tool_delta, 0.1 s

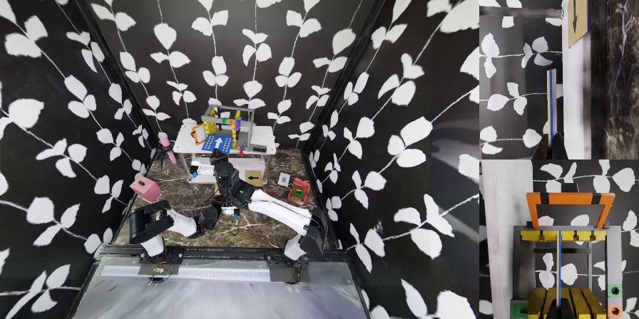R -90 494 452, -29 0 96, 1 -100 0, 3. L -62 782 402, 37 13 92, -1 99 -14, 3. Camera 908, 2 77 64, 100 -2 0

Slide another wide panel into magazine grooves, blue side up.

R500500500500500500497 L499497497500500498497
